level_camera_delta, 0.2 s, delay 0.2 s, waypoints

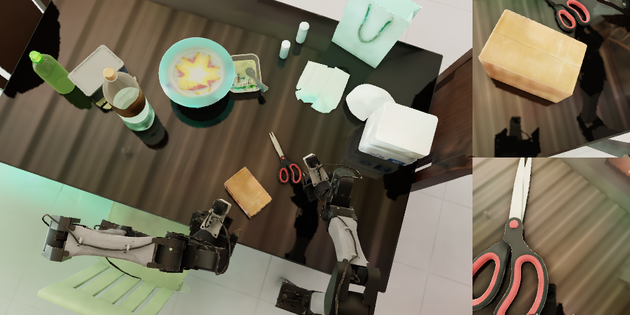R 238 1187 227, -28 71 64, 89 -5 45, 22. L -34 1047 58, 47 74 48, 84 -21 -51, 91. Camera 1249, 0 97 23, 100 0 0

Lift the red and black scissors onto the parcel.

R496502500501498501498 L496485512506496497501
